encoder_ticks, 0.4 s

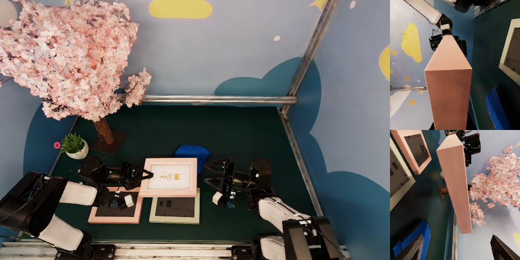R joints 6 68 16 40 -68 -91, 235 -122 180, 27 96 -8, 20 2 98, 84. L joints -13 90 19 76 78 86, 222 87 177, -1 -100 0, 0 0 -100, 18. Camera -130 -75 868, 64 0 -77, 1 -100 0
2122,2826,2229,2504,1278,1014,84,1906,3074,2264,2912,2937,3025,18

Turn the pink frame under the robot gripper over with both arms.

2195,3005,2228,2810,1241,1017,84,1910,3067,2254,2900,2941,3030,0
